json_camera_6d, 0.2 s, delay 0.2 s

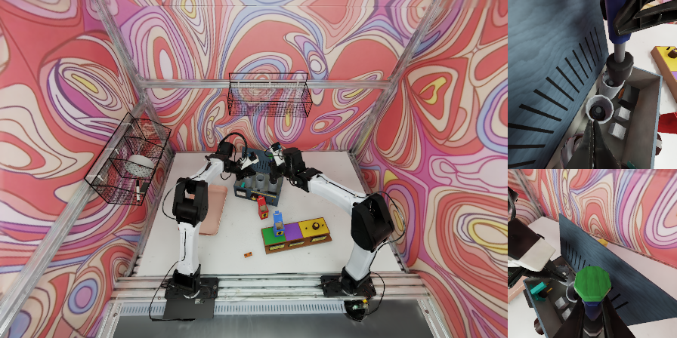R 86 -23 901, -44 -24 86, 86 -39 33, 20. L -3 21 964, 80 24 56, 21 76 -62, 0. Camera 886, 0 -64 -77
{"right": {"position": [0.086, -0.023, 0.901], "rotation": [-0.259, -0.889, -0.378, 0.858, -0.391, 0.333], "gripper": 0.020}, "left": {"position": [-0.003, 0.021, 0.964], "rotation": [0.569, -0.608, -0.554, 0.205, 0.757, -0.620], "gripper": 0.000}}

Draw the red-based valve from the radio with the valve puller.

{"right": {"position": [0.086, -0.005, 0.922], "rotation": [-0.243, -0.878, -0.412, 0.857, -0.393, 0.332], "gripper": 0.003}, "left": {"position": [-0.003, 0.020, 0.963], "rotation": [0.568, -0.606, -0.556, 0.205, 0.759, -0.618], "gripper": 0.000}}
